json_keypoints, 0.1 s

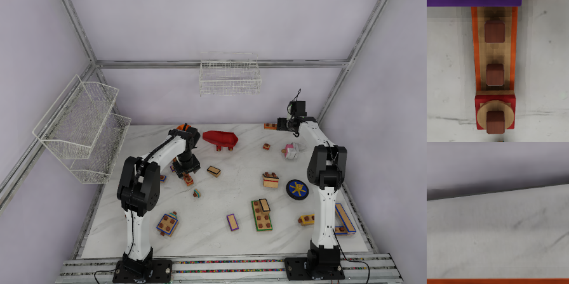R 643 -342 102, 68 -9 -73, -12 -99 1, 77. L 363 165 77, 0 0 -100, 50 -87 0, 55. Camera -127 62 878, 65 -1 -76, -2 -100 0
{"right": {"points": [561.7, -330.8, 189.5, 649.0, -293.5, 101.5, 637.1, -389.6, 102.3]}, "left": {"points": [363.2, 164.3, 196.7, 381.7, 131.9, 76.6, 344.4, 197.2, 76.8]}}

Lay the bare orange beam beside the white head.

{"right": {"points": [518.1, -305.9, 250.0, 603.8, -297.1, 161.9, 590.7, -351.4, 161.5]}, "left": {"points": [363.0, 164.3, 196.7, 381.7, 131.9, 76.6, 344.4, 197.3, 76.8]}}
